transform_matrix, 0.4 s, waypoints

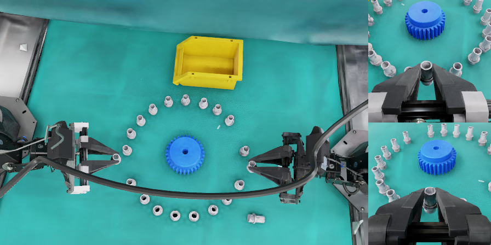R -27 -170 83, 6 94 -34, 99 -9 -9, 13. L -43 151 80, 20 -88 -44, -98 -20 -3, 13. Camera -214 -18 801, 36 2 -93, 10 -100 1
right matrix: 0.114 0.992 0.059 -0.027 0.331 -0.094 0.939 -0.170 0.937 -0.087 -0.339 0.083; gripper: 0.013
left matrix: 0.059 -0.979 0.197 -0.043 -0.439 -0.203 -0.875 0.151 0.896 -0.035 -0.442 0.080; gripper: 0.013

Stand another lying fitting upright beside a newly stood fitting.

right matrix: 0.022 0.997 0.070 -0.022 0.307 -0.074 0.949 -0.161 0.951 0.000 -0.308 0.041; gripper: 0.000
left matrix: 0.104 -0.963 0.250 -0.048 -0.370 -0.271 -0.889 0.132 0.923 0.000 -0.384 0.041; gripper: 0.000
